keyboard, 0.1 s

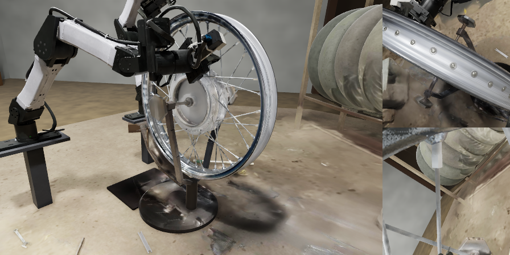R 67 43 710, 82 -4 57, 35 83 -44, 0. L -117 -91 978, 25 56 -79, -82 55 13, 92. Camera 593, 1 33 95, 100 -3 0

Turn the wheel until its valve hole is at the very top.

R> a6 r2 w6 k2 l2
